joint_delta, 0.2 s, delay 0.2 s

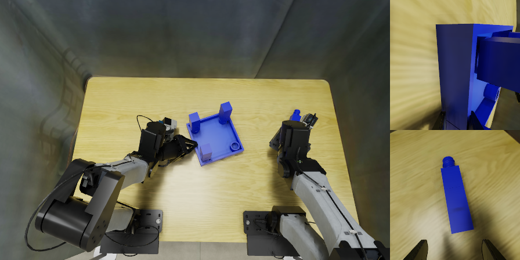R joints 1 64 23 -10 23 26, 271 -293 64, 57 -38 -72, -56 -83 0, 56. L joints -19 90 18 25 36 -56, 250 37 23, 33 -74 -58, 20 -55 81, 23. Camera 39 25 781, 33 1 -94, 1 -100 0

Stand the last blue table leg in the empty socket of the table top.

R384526447646357319499 L497507494485481499496
